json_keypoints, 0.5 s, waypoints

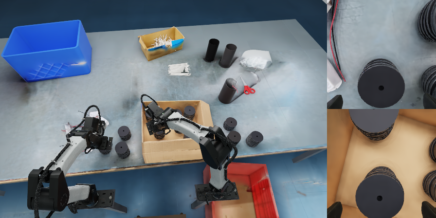R 334 -36 116, 34 10 -94, 31 -95 1, 94. L 263 278 80, 26 -5 -97, -16 -99 1, 93. Camera -125 -37 996, 55 -3 -84, -6 -100 0
{"right": {"points": [293.9, -48.5, 228.2, 316.9, 17.8, 115.5, 351.6, -90.4, 116.2]}, "left": {"points": [232.2, 284.0, 195.5, 254.0, 222.2, 80.1, 271.7, 334.2, 79.2]}}

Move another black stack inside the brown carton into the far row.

{"right": {"points": [294.5, -43.3, 202.7, 322.7, 25.3, 92.5, 356.5, -83.6, 92.3]}, "left": {"points": [232.1, 284.0, 195.5, 254.0, 222.1, 80.1, 271.8, 334.3, 79.2]}}
